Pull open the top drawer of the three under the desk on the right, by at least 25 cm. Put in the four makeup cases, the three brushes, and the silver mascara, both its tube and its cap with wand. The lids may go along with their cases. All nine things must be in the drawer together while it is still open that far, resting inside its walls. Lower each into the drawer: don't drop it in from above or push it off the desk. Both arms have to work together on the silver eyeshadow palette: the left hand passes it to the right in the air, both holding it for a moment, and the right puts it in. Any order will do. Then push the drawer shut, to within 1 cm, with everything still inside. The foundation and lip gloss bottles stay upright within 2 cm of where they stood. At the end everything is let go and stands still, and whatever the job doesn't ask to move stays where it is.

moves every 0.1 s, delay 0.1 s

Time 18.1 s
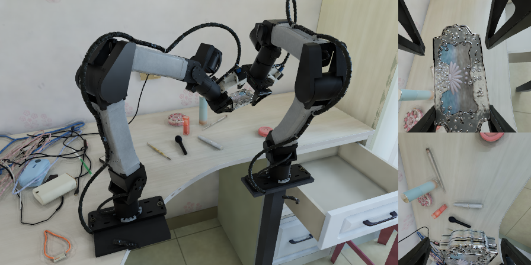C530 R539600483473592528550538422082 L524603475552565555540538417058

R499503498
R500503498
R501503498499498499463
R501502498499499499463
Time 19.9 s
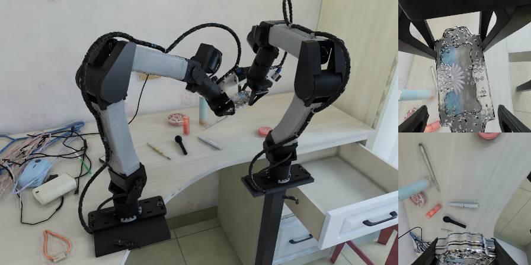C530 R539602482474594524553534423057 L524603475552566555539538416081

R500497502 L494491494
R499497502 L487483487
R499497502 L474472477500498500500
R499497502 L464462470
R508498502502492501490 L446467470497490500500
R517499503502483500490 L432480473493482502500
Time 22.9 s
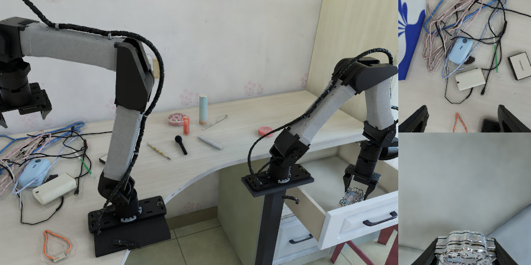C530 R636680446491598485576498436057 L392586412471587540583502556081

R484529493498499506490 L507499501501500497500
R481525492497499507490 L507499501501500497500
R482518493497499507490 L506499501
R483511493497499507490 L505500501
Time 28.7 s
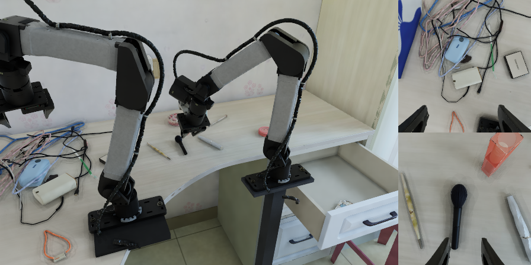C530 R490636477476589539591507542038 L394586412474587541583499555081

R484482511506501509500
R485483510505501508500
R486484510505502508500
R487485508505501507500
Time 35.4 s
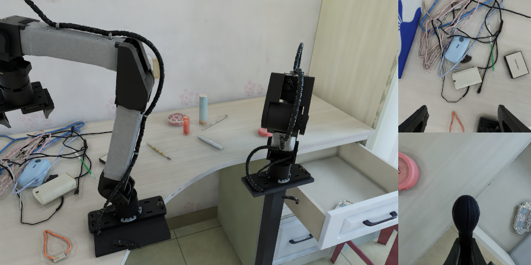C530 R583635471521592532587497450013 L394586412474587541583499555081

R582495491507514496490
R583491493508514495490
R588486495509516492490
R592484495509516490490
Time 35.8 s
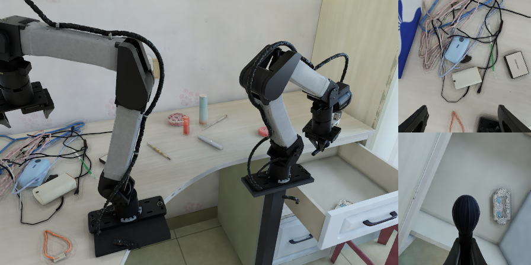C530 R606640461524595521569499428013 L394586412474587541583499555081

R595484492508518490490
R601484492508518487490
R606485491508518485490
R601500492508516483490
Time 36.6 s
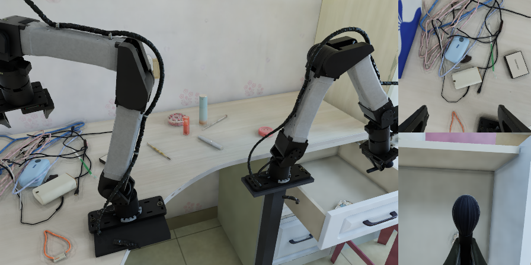C530 R653655451536592512537498407013 L394586412474587541583499555081

R518563502504501493490
R512556502504501495490
R513545503504500494490
R518528504504500492490
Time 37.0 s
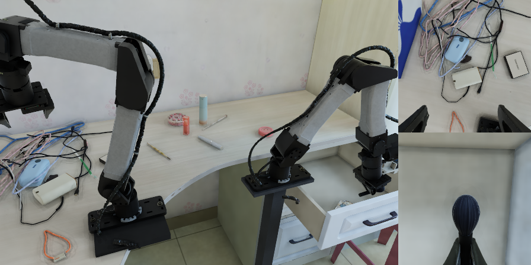C530 R652680450532594511535499407013 L394586412474587541583499555081

R519518505504500492490
R517512505504500493490
R516511505504500494490
R517504505504500494490
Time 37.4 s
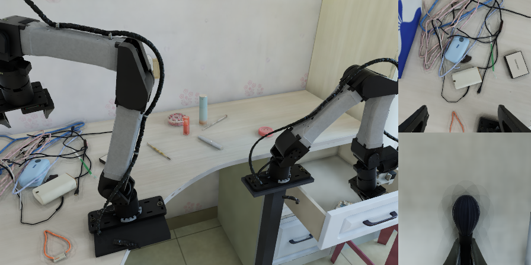C530 R651690450532594511535499406013 L394586412474587541583499555081

R516498505503500495490
R511498504503500497490
R509497503503500497490
R509497503503500497490
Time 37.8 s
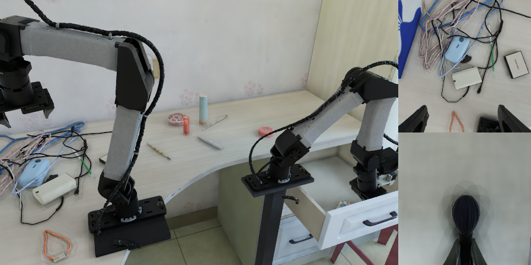C530 R653691450535593511535498406013 L394586412474587541583499555081

R509497503503500497490
R509497503503500498490
R508497503
R505497503
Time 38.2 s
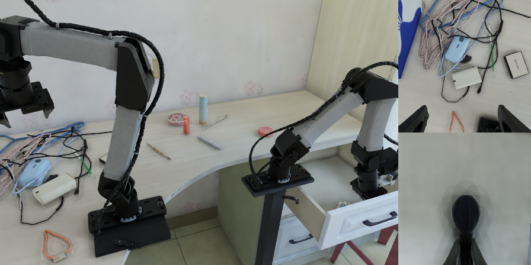C530 R654691450536593512535498406013 L394586412474587541583499555081

R502498503
hold
hold
hold
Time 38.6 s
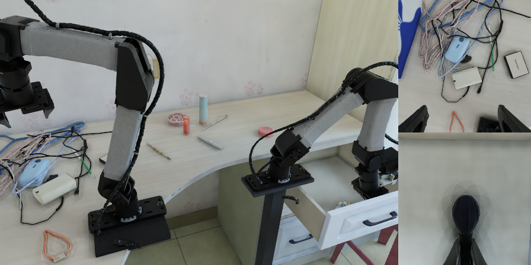C530 R655690451536592513535500406013 L394586412474587541583499555081

hold
hold
R500499500500500500516
R500499500500500500516
R500499500500500500513
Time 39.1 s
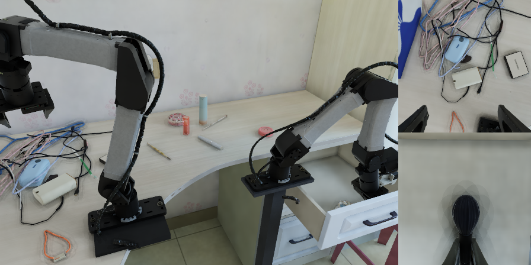C530 R655690451536592514535500406021 L394586412474587541583499555081

R501499500
R501499500
R501499500
R490491498499500505500
R480483496498500510500
R479460496498500510500
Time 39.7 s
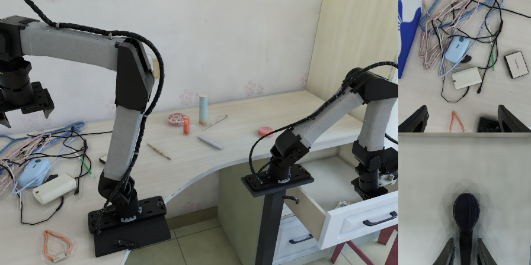C530 R654690451534593513535501406027 L394586412474587541583499555081

R481441497498500508500
R484427497499500506500
R483423497499500506500
R478424501499499506500
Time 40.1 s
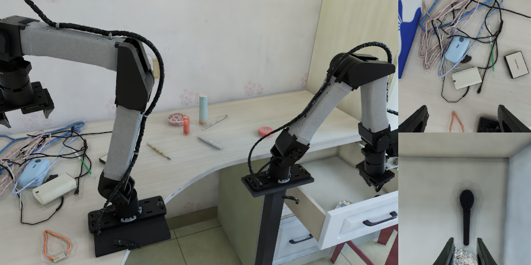C530 R653670451533594513535501406027 L394586412474587541583499555081

R477423506499498505500
R464433517500495505508
R452442526500492506508
R434463533500490509511
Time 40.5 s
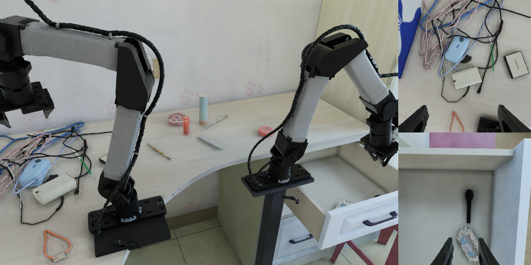C530 R650644453535593515537501407032 L394586412474587541583499555081

R423479534499489511507
R417491534498489512511
R415496532497490512508
R420494532497491510511
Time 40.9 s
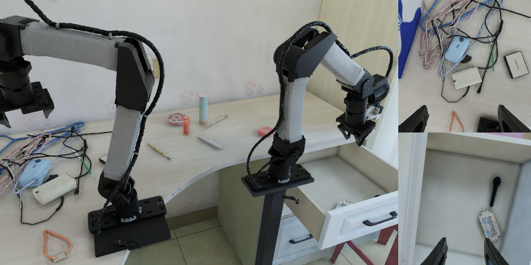C530 R629634467527594521551505414046 L394586412474587541583499555081

R423493530497491508508
R426493530497491507511
R427493529496491507508
R428493530496491506511
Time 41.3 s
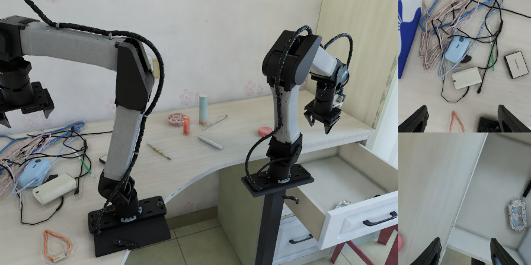C530 R604630482516595525565509424060 L394586412474587541583499555081

R431491531496491505508
R436487537498490503511
R440486541500489502507
R449496536499490501508
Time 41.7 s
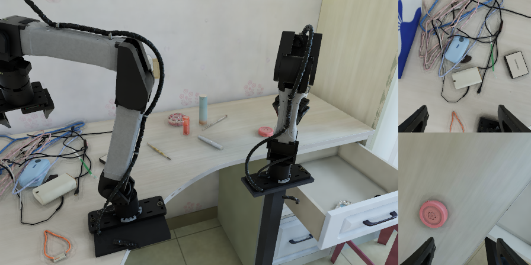C530 R579627495505596526577513438074 L394586412474587541583499555081

R458503531499492500505
R476511518498496499500
R488514511497498498500
R498509505
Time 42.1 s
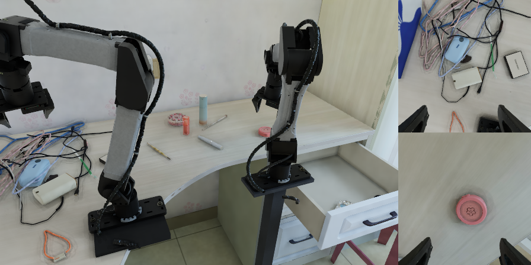C530 R564629503499597524584514447079 L394586412474587541583499555081

R502505503
R503501502
R503500501
R503500501
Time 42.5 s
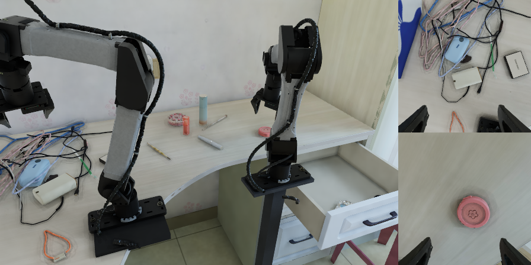C530 R564630504499597523583514447079 L394586412474587541583499555081

R503500501
R502500501
hold
hold
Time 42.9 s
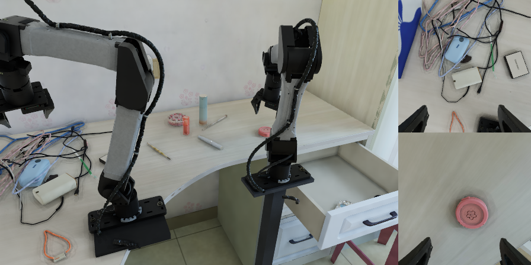C530 R565630504501598522584512447079 L394586412474587541583499555081

hold
hold
hold
hold
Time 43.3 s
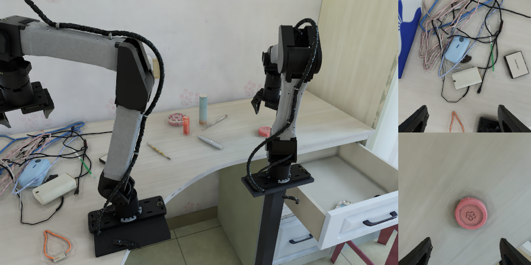C530 R565630504501597522584511447079 L394586412474587541583499555081

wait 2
R501512500496500501500
R502524501491500501500
R503534501487500501500
R503535500487500501500
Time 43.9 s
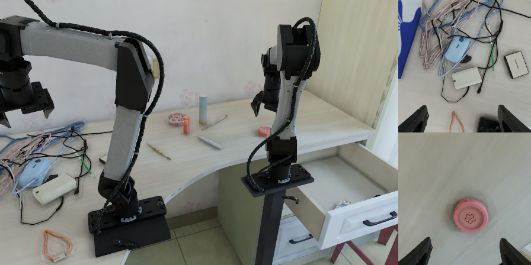C530 R565635504501599516584508446079 L394586412474587541583499555081

R502530499489500501500
R502525499491500501500
R502521498492500501500
R502519497493500501500
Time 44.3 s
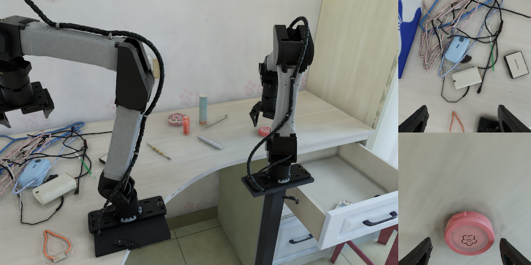C530 R565645505501600504584502445080 L394586412474587541583499555081

R502511497495500501500
R502506497
R502501497
R502502495
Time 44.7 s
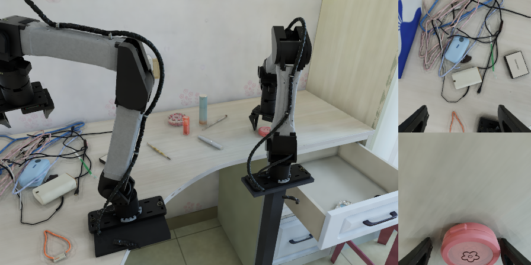C530 R565648505500600500584500445080 L394586412474587541583499555081

R501502495
R501502495
R501502495
R500502495
R499502495
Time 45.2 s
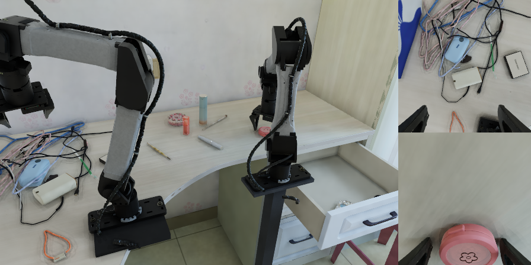C530 R565648505500600500583500445080 L394586412474587541583499555081

R499501496
R499501496
R499501496
R499501496
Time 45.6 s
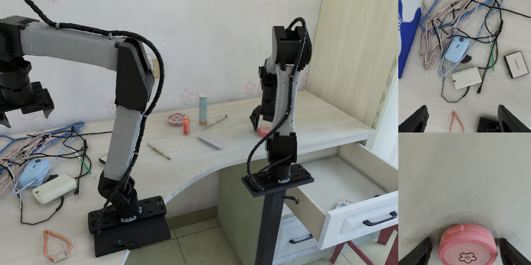C530 R566649505500600500584500445080 L394586412474587541583499555081

R499501496
R499501496
R499501497
R499501497
R500501496
R500501497
R499501497
R500501497499500500466
R500501497499500500466
R500501499500500500481
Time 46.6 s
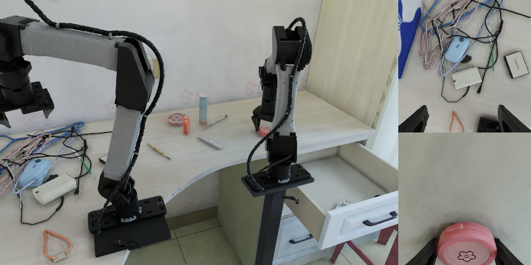C530 R565649504500600499584499446061 L394586412474587541583499555081

R500501500501500500488
R500501500501500500488
R500501500501500500488
R499485493497504500490
R499469485493508500490
R500453482497517500490
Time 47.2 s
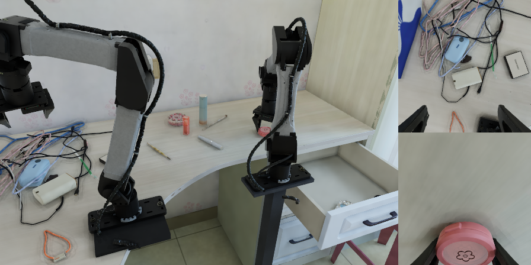C530 R565648502499600496583498445058 L394586412474587541583499555081

R501438490506525498490
R510449486511533497490
R518467477509539497490
R533487475505544498490
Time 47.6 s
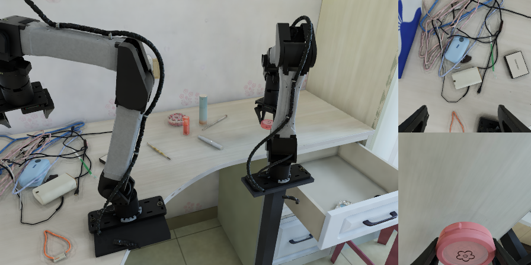C530 R566635495499600496569498427058 L394586412474587541583499555081

R541496478502546499490
R552496491504548498490
R557495499506548496490
R563496503506548496490
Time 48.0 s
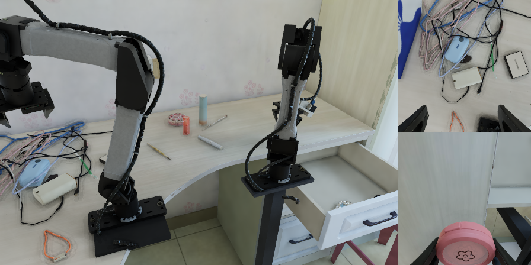C530 R580635485496600494526495404058 L394586412474587541583499555081

R567497508505548495490
R572497512505549495490
R574495514505549493490
R575495513504549493490
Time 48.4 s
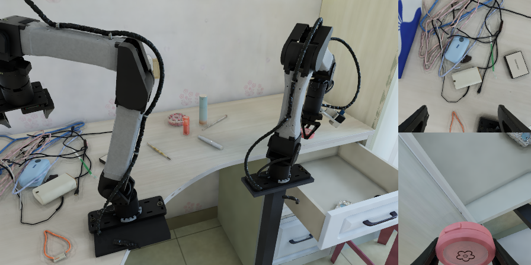C530 R599638483493600494475493403058 L394586412474587541583499555081

R574495511503549493490
R579496513505549492490
R583497514506549490490
R587511516507544489490
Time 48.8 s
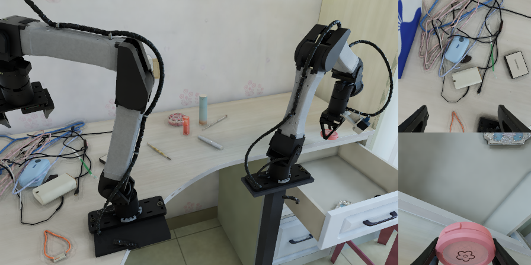C530 R621639484494600497431493428058 L394586412474587541583499555081

R590524518508540487490
R570548515507529489490
R551563512506520490490
R529570509504511492490
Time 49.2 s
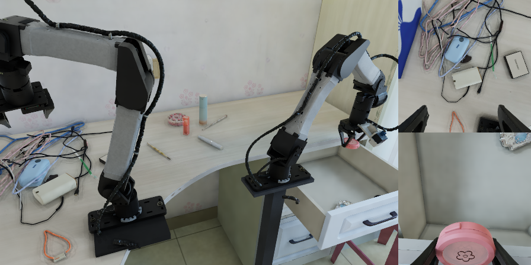C530 R642652485497600501409498458058 L394586412474587541583499555081

R517574507502506494490
R513565507502504495490
R514556507502502494490
R517539509503502493490
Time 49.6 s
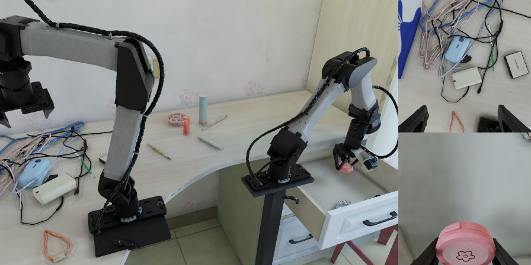C530 R640678484493600498407493464058 L394586412474587541583499555081

R518528509503501492490
R517520509502501493490
R514517507502501494490
R513510506501501495490
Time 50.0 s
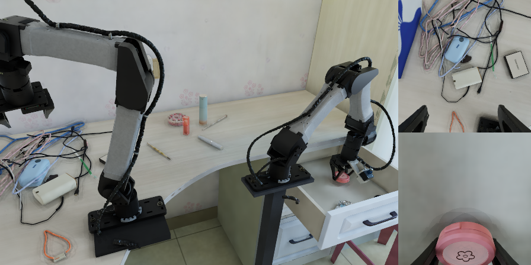C530 R640689484494600499407494464058 L394586412474587541583499555081

R514503507502501495490
R515498508502501494490
R515498508502501494490
R515498507502501494490
R515498507502501494490
R515498507502501494490
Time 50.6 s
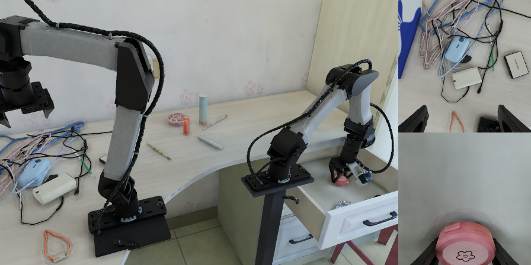C530 R640691484494600499407494464058 L394586412474587541583499555081

R512498506501501496490
R507498503
R503499500
R498501497
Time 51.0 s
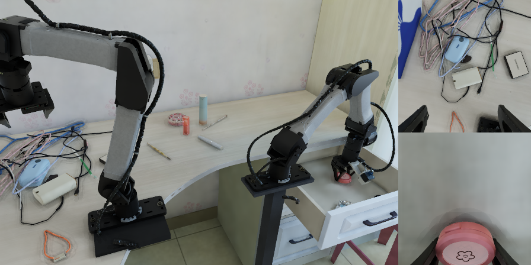C530 R644690486499600502406500465058 L394586412474587541583499555081

R497501497
R497501497
R497500498
R498500498
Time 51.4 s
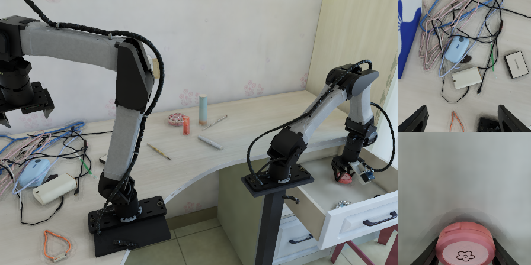C530 R644690486499600501406499465058 L394586412474587541583499555081

R498500499
hold
hold
hold
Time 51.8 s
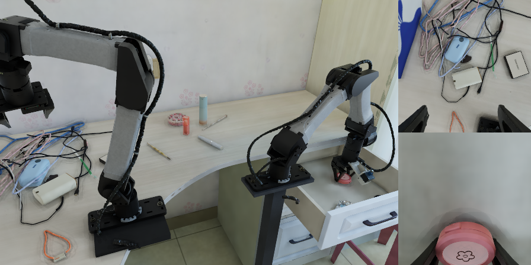C530 R644691485498600500406498465058 L394586412474587541583499555081

hold
R500500500500500500515
R500500500500500500515
R500500500500500500512
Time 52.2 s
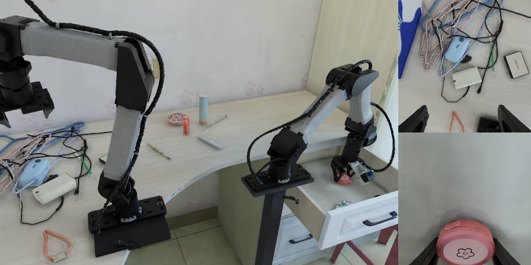C530 R644691485498600500406498465066 L394586412474587541583499555081

hold
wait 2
R493487496498500503500
R486474491496500506500
R486450491496500506500
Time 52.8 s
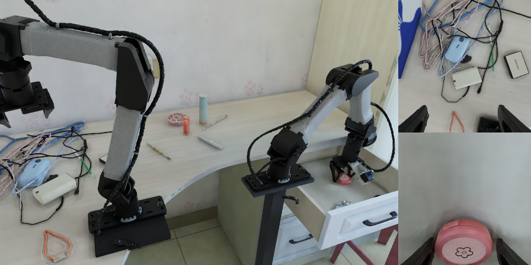C530 R642690484496600499406496465072 L394586412474587541583499555081

R490427494497500504500
R496409497499498501500
R497403497500497501500
R495405500500490500500
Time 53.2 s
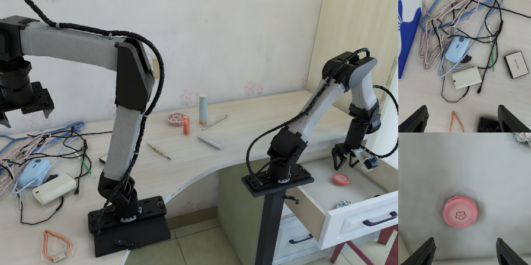C530 R641671483493600496407492465072 L394586412474587541583499555081

R491408502501483499500
R477419506501471498500
R464428510501463498500
R450447510500456499505
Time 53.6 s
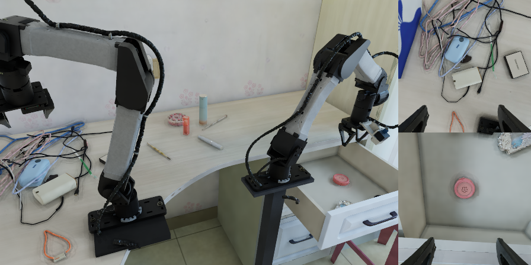C530 R640645486497600498413496451072 L394586412474587541583499555081

R444462508499454500505
R441474503498453501505
R443479503498452501500
R445478504499452500500
